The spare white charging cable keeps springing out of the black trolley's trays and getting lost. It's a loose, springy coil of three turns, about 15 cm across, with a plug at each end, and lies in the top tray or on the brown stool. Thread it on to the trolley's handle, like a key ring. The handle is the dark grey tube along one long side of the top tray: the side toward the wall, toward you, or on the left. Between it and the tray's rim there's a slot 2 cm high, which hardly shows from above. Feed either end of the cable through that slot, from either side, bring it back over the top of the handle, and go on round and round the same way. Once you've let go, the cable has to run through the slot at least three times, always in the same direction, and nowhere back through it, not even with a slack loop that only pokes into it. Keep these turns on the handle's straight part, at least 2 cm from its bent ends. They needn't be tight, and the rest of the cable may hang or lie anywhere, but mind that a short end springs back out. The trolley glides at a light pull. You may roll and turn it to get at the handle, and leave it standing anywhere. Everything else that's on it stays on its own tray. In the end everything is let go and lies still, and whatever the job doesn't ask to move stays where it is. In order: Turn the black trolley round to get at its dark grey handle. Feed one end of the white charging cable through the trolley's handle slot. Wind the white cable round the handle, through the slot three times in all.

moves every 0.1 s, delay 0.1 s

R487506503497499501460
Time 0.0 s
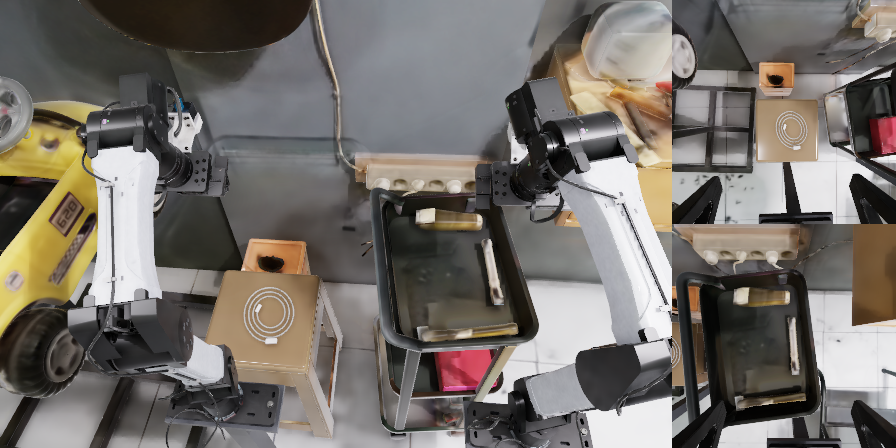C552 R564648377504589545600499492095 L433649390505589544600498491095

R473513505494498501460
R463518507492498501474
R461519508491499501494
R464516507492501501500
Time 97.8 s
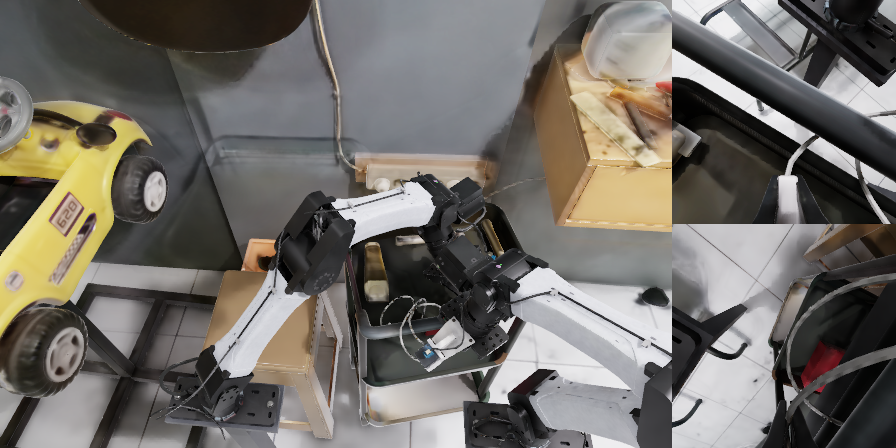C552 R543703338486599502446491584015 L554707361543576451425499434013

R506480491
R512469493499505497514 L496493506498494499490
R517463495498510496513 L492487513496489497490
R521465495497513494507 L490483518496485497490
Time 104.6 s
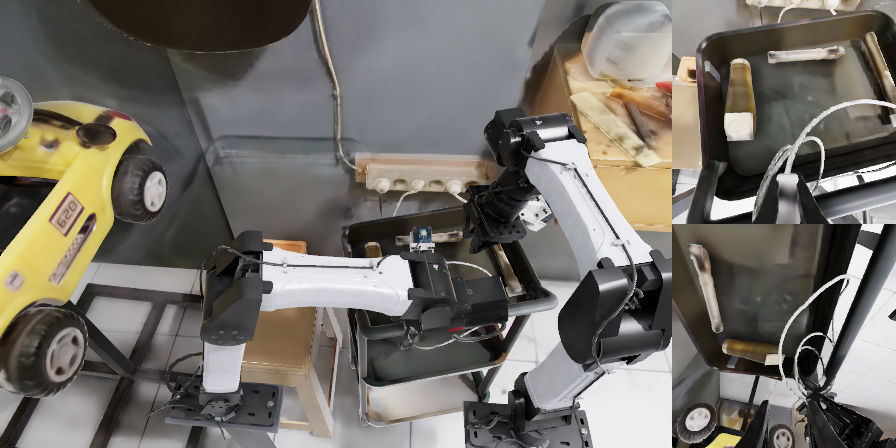C552 R549669371471596501520507402029 L526685357502577564600499497013

R498505511495507498500 L490497503504499503490
R498505511495506498500 L491497503504499502490
R499505509496505498500 L493497503503499502490
R501506506497503497500 L496496501
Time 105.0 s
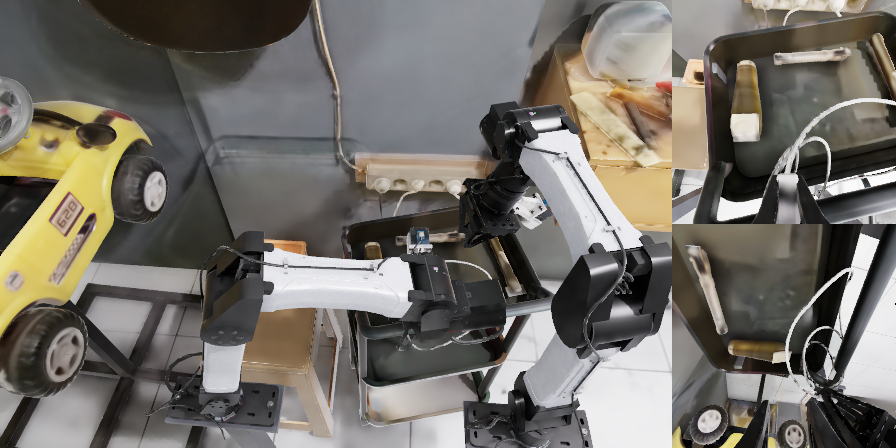C552 R547669374469595498513503401029 L524685357499575566600502498013

R502506504498502497500 L498496501
R503506504499501496500 L500496500
R503506504499500496500 L501497500
R503506504499500496500 L501497500
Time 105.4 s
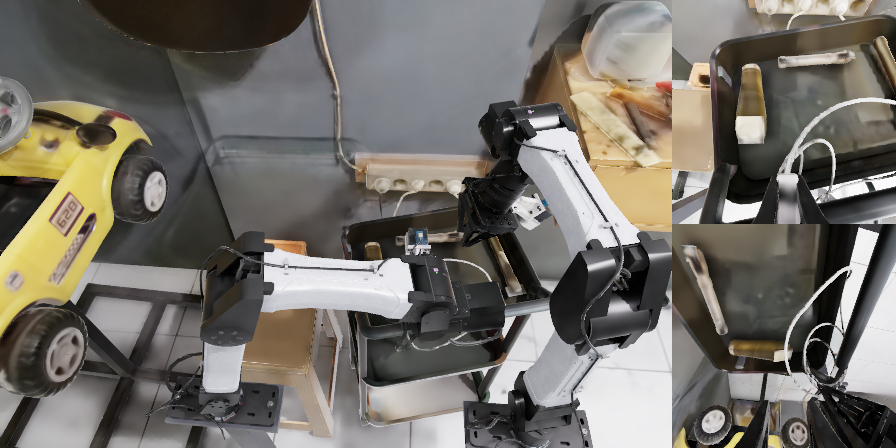C552 R547669374468595498512501401029 L524685358499574567600503499013

R504505504500500496500 L501497500
R504504503500500497500 L501497500
R504502502 L501497500
R502501502 L501497500
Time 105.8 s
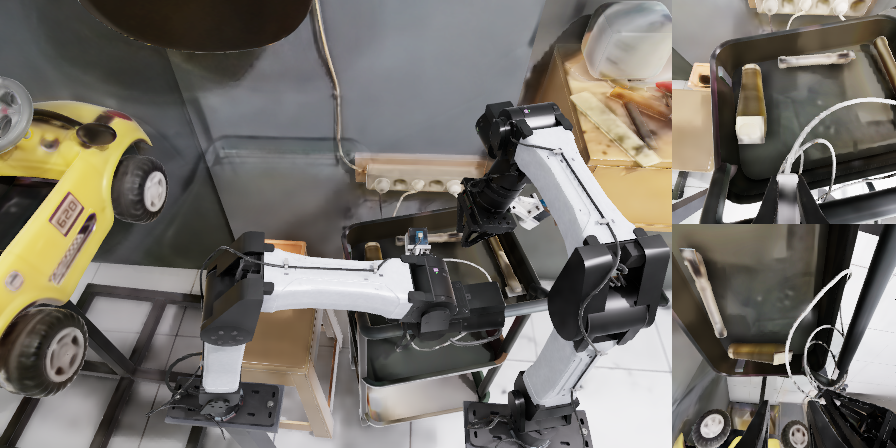C552 R547670374470595497512500401029 L524685358499574567600503499013

R501501502 L501498500
L501498500
hold
hold
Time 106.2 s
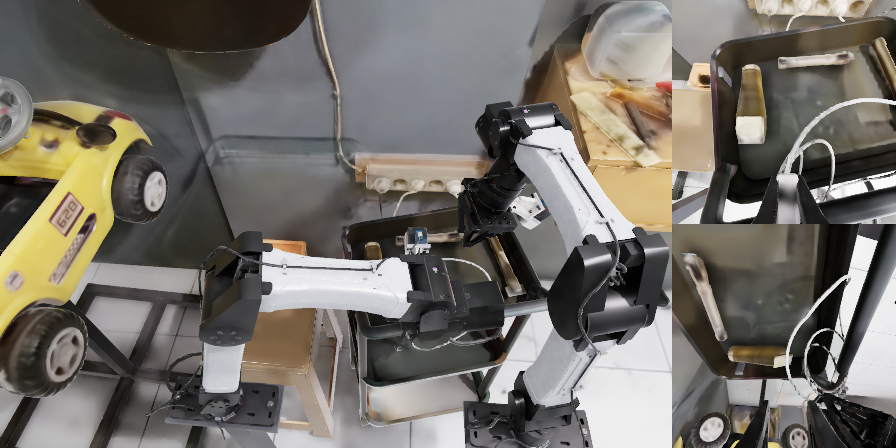C552 R548671374471596497512500401029 L524685358499574567600502499013

hold
R498512500501504502500
R496524499501508503500
R495533496500510504500
R493529497502510505500
R492520501504509505500
